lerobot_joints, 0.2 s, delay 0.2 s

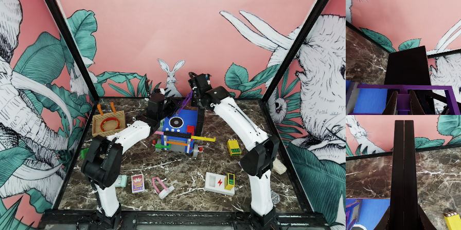R joints 34 120 128 -60 27 32, 483 -87 262, 69 -10 -71, -15 -99 0, 29. L joints -30 104 75 16 14 -67, 486 19 250, 74 -63 -24, -4 -39 92, 16. Camera -122 55 888, 63 0 -77, 0 -100 1
{"right_j1.pos": 33.7, "right_j2.pos": 119.8, "right_j3.pos": 127.5, "right_j4.pos": -60.3, "right_j5.pos": 27.3, "right_j6.pos": 31.6, "right_grip.pos": 31, "left_j1.pos": -29.9, "left_j2.pos": 104.4, "left_j3.pos": 75.3, "left_j4.pos": 15.5, "left_j5.pos": 13.7, "left_j6.pos": -67.2, "left_grip.pos": 17}

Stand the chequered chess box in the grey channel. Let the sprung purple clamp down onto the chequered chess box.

{"right_j1.pos": 33.7, "right_j2.pos": 119.6, "right_j3.pos": 127.1, "right_j4.pos": -61.2, "right_j5.pos": 27.8, "right_j6.pos": 31.2, "right_grip.pos": 0, "left_j1.pos": -30.0, "left_j2.pos": 104.4, "left_j3.pos": 75.3, "left_j4.pos": 15.4, "left_j5.pos": 13.7, "left_j6.pos": -66.9, "left_grip.pos": 10}
